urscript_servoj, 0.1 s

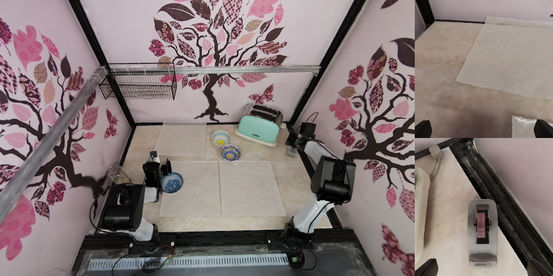R joints -17 107 76 -17 11 10, 468 -480 121, 58 -37 -72, -52 -85 1, 84. L joints -2 90 21 46 -9 -3, 384 323 82, 92 14 -37, 14 -99 -2, 93. Camera -126 69 880, 65 -2 -76, -3 -100 1
servoj([-0.3004, 1.8620, 1.3312, -0.2982, 0.1858, 0.1718]) # right
rq_move(26) # right
servoj([-0.0350, 1.5671, 0.3683, 0.7986, -0.1486, -0.0594]) # left
rq_move(0) # left

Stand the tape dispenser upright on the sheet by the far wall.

servoj([-0.3067, 1.8980, 1.3462, -0.2737, 0.1809, 0.1664]) # right
rq_move(27) # right
